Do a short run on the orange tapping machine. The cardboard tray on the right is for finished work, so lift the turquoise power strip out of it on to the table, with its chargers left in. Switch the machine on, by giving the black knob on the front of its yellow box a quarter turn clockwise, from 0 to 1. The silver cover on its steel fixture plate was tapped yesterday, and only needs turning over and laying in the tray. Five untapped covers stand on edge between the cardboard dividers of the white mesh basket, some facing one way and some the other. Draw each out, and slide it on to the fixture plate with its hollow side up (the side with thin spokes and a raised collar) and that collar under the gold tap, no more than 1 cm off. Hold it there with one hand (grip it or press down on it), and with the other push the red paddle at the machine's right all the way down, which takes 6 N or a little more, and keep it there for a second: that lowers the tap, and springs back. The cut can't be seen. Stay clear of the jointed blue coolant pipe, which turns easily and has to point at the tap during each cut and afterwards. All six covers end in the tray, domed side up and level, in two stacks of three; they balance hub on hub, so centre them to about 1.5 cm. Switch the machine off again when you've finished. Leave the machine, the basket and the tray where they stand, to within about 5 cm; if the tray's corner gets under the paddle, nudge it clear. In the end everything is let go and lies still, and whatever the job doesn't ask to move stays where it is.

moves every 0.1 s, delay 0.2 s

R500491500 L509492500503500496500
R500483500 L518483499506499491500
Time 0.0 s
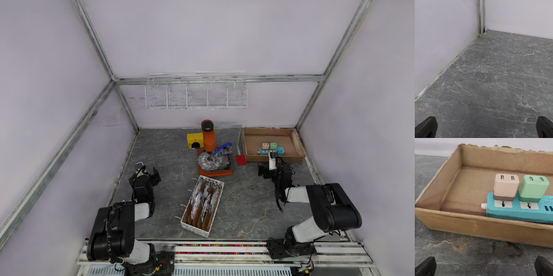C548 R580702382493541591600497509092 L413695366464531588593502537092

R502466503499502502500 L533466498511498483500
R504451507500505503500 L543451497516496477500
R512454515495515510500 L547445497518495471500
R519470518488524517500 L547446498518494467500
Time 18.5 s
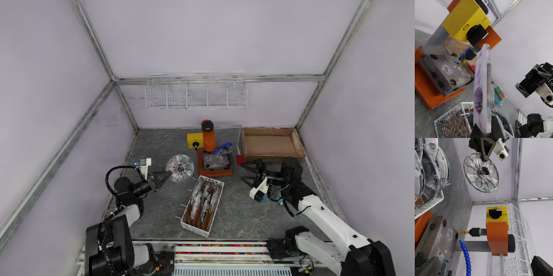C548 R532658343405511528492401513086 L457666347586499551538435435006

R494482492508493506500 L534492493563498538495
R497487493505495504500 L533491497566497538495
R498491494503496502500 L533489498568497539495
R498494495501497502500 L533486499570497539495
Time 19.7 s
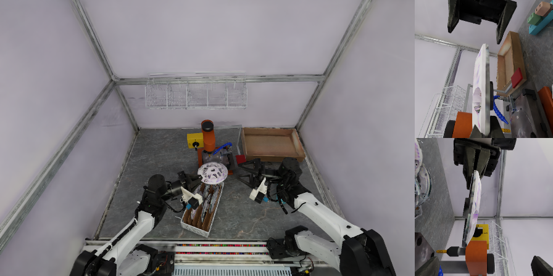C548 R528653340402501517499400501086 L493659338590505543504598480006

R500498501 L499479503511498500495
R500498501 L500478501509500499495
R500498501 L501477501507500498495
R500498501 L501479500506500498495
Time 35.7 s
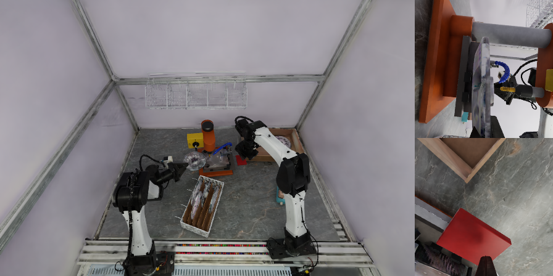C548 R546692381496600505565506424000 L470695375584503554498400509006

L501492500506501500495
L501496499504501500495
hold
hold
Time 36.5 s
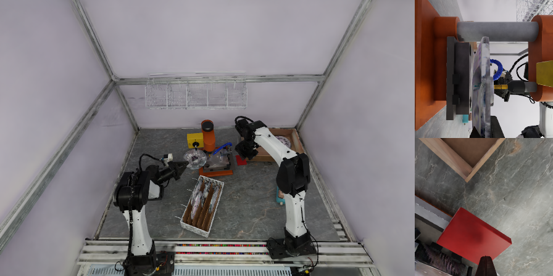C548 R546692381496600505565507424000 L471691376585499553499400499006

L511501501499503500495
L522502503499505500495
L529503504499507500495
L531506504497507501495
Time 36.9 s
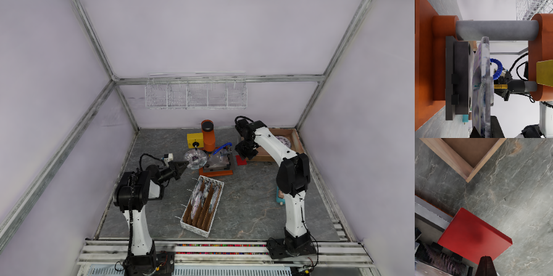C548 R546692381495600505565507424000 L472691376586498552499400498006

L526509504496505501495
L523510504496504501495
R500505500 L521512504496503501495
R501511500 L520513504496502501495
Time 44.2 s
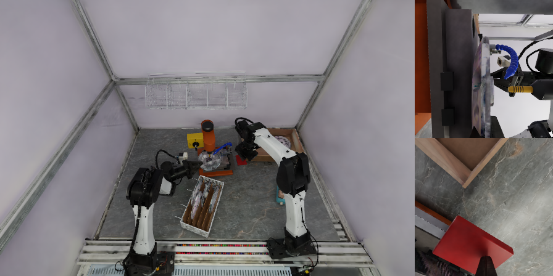C548 R546694382496600506565507424000 L487694376590501543500400503006

R499464489522489518500 L438485494505488500495
R496468492524487520500 L434479486507491500495
R494471493524485522500 L431468480511494501495
R492470493526483526514 L442455467521498508495
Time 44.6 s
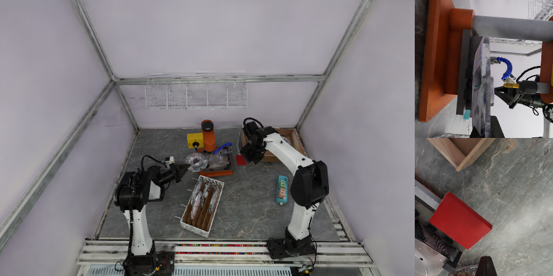C548 R549687374486598516568522430000 L469696374584504554499400508006

R490466491527481529506 L456436460534503515495
R485460485529479533507 L485425455547508524495
R478454481531477537500 L505427455553511530495
R468450473531475541523 L519438456555511533495
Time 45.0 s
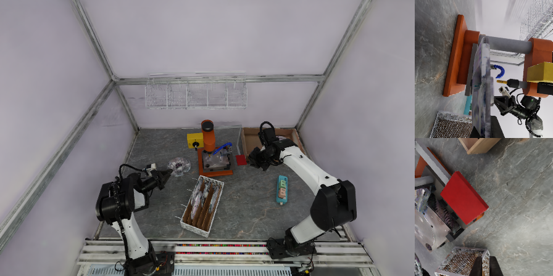C548 R552682368464588530568547444007 L449692364578505562500400509006

R461447468531473544520 L521444460556509535495
R456447467527474543531 L525449466563507539495
R455447467524475541521 L530451470569507542495
R459450471520479536524 L534456477574506544495
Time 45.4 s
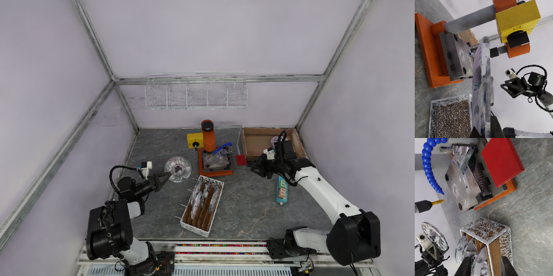C548 R546675358431562538553578467033 L453678351583503556524408469006

R464453472517481532515 L534460484577504544495
R470456474515483529519 L533465492579502544495
R475458475514485526512 L532465497581501543495
R478461476513486524515 L532464501583500542495
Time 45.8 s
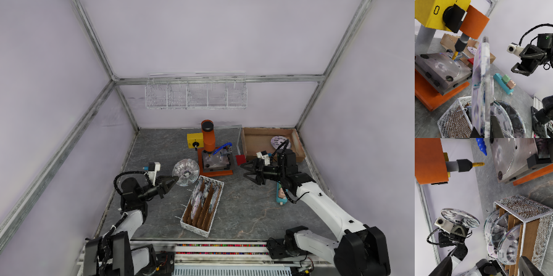C548 R536667350411533531529594484065 L465669342587504548544453424006

R480462476513487522510 L531459504585500541495
R485465479512489519510 L532454506587500540495
R489469481512491515505 L532449507589500538495
R493474486511493511500 L532444508591501536495
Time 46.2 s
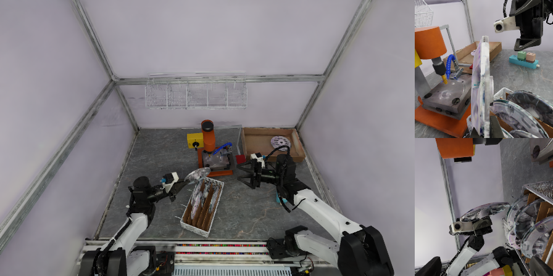C548 R529662344404514524511599489084 L477670339589510544541522412006

R496480489509494508500 L531441508592501535495
R498486491508495505500 L525440509583501528495
R499491491507496504500 L520441509573500522495
R499493491506496503500 L510445510555498512495
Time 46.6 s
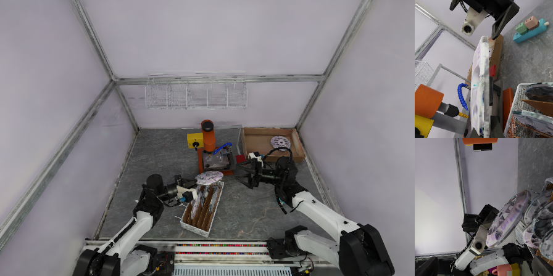C548 R527657343402504521503600493087 L489668338590514542513582445006

R499494491506497502500 L504447510541498504495
R499494493506497502500 L500448509531498498495
R500493495506498502500 L500446508526499495495
R500494496505499501500 L501446507524499494495
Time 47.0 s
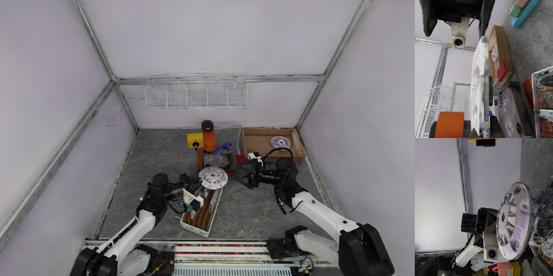C548 R527656341402502518501600495087 L493667338588516544493597477006

R500496498503500501500 L501446507523499493495
R500498499 L501449506521499493495
L501457503519500493495
L500465501516500494495
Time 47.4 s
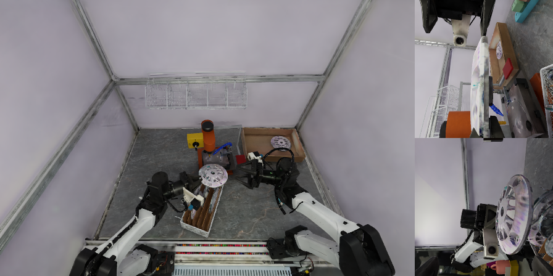C548 R527655340401500517500600499087 L493664340588514545493598482006

L500471500513500495495
L500477500510500496495
L500483500508500497495
L500488500506500497495
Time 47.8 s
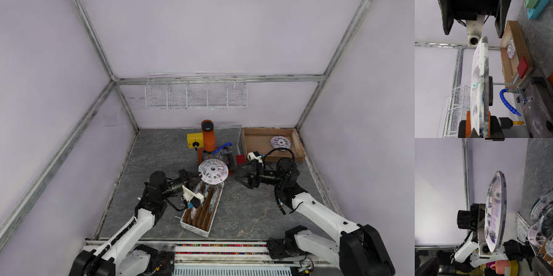C548 R527655340401500517500600500087 L493657340588506546497600492006

L500493500503500498495
L500497500
hold
L500503500
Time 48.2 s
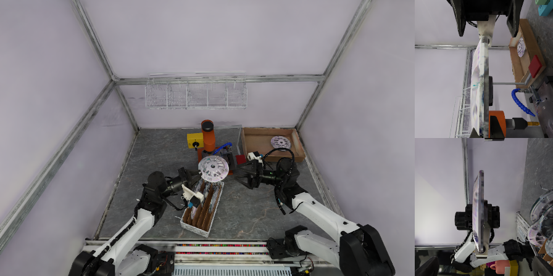C548 R527655340401500517500600500087 L493653340588502547499600498006

L500503500
L500503500
L500503500
L500503500
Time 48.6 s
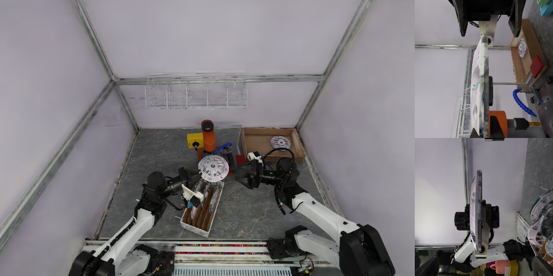C548 R527655340401500517500600500087 L493653340588501547500600498006

L500503500
L500503500
L500503500
R491498502 L500503500
R481497504 L500503500
R473495506500500500495 L500503500
R471492512501501500495 L500503500
R472486515502503501494 L500503500
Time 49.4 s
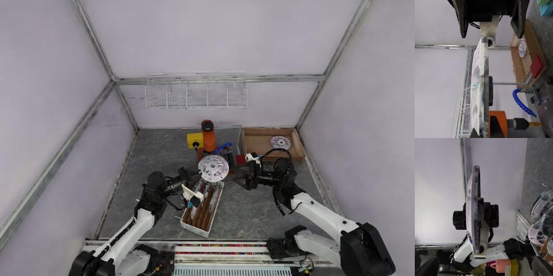C548 R523656339401501515500600498086 L493653340588501547500600498006

R472484515503503501500 L500503500
R481486513504503501460 L500503500
R490489511503503502460 L500502500
R497491510503503502460 L500502500
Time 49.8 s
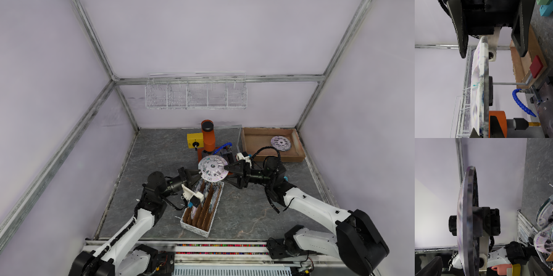C548 R514655340401502514502600496071 L493653340588501547500600498006

R498491507503502502460
R498491506503501502468
R498492505503500501491
R498494505503500501495
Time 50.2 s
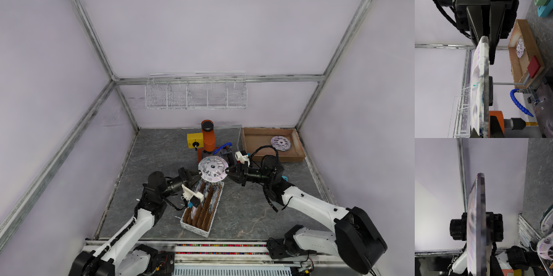C548 R513654342401501516501600497006 L493654340588503547499600496006

R499494504503501501495
R500495503503501501495 L502500499
R500496503 L502500498
R500496503 L502500498
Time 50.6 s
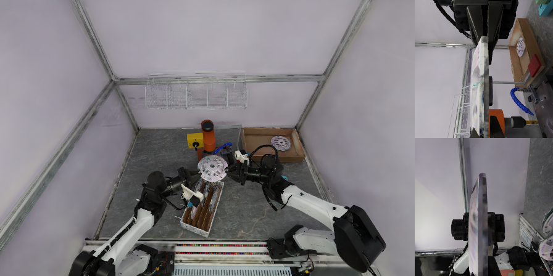C548 R512654342401501516501600497006 L493654341588502547499600496006

R500497502 L502501498501501501537
R500498502 L502501498500501501537
R500497501 L501502499500501501525
R500495497 L498503501
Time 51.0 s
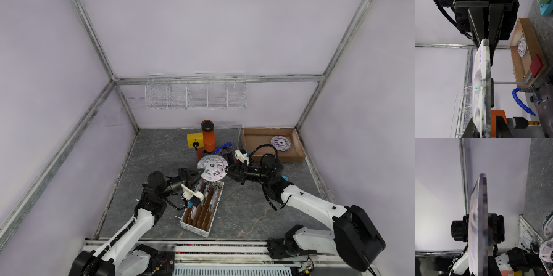C548 R512654343401501517501600498006 L493653340588501547500600498029

R500495496 L498503502
R500495496 L498503502
R512495498 L487503496
R524495500 L476503489
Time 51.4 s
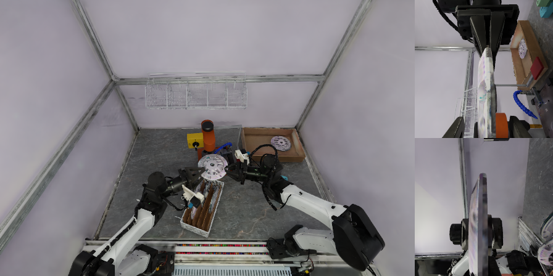C548 R512654344402501518501600498006 L494653340589501546499600499042

R544496503 L474506486491497501500
R557501504500499499495 L480511484483495503500
R560513513497500497495 L492518489473493503500
R557524521494500494495 L496524495465489504500
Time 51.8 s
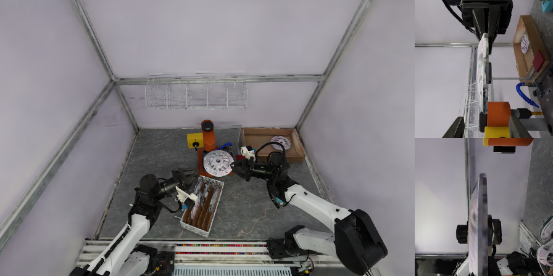C548 R521650347402499521499600502006 L487650337588500548499600500042

R552532531492500493495 L500524501458482503500
R550532539491501493495 L502526502453476503500
R548528540493502494495 L501529502447468502500
R546528538493503494495 L497532504443461502500
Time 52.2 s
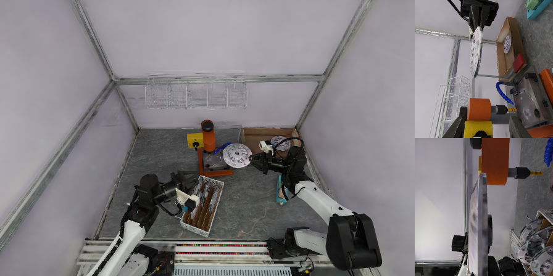C548 R542654359405504530504600502006 L488652334584516552498597474042

R545530537492503495495 L494535505440453501495
R544533539491504495495 L491538505438447501495
R542536541490505496495 L488538503441442500500
R540538542489506496495 L485535501444439500500
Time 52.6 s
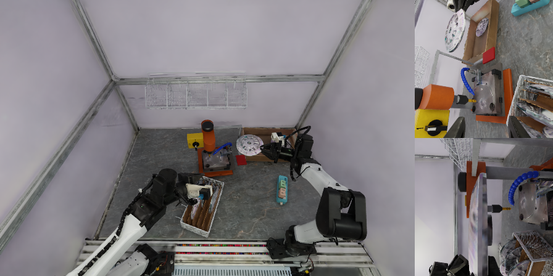C548 R561660380410513541515599500006 L494657333565551557513566426037

R536540545488508496495 L484533498449437500500
R534542549488510495495 L485530495452436500500
R531544552488512495495 L487532493454435501500
R529545555488513495495 L487533491456435502500
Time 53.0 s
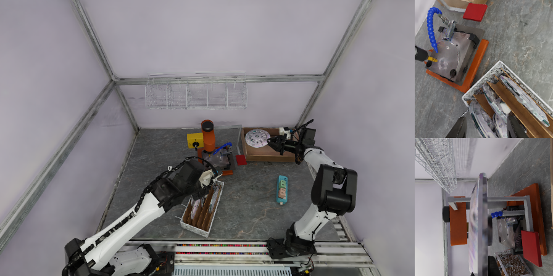C548 R575670398416522549522597494006 L497664335536580549557523421037

R526546554488513495495 L486541491462448506500
R524546553488513496495 L486547490467462509500
R514548538490509498495 L485536489477477509500
R504550525491506501495 L486520491486486506500
